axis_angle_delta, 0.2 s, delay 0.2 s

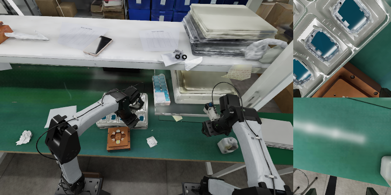R 241 -316 829, 22 6 -97, 22 -97 -1, 56. L 310 90 763, 11 -9 -99, -69 -72 -1, 87. Camera -69 -8 1466, 62 1 -79, 4 -100 2

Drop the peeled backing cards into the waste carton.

right position: 0.0 0.0 0.0; rotation: 0.42 -0.51 0.75 0.1; gripper: 5.7
left position: -4.6 -11.1 0.0; rotation: -0.13 -0.19 -0.97 14.9; gripper: 8.8
